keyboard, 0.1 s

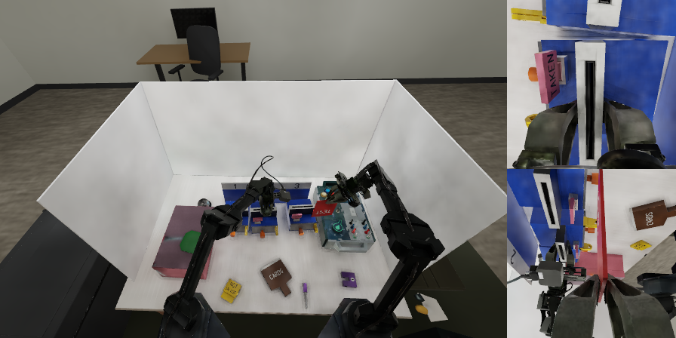R 285 732 515, -64 77 -8, 13 0 -99, 3. L 29 909 578, -3 100 -4, -5 4 100, 23. Camera 1010, -2 72 69, 100 3 0

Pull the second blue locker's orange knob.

R> x3 L> r5 x23
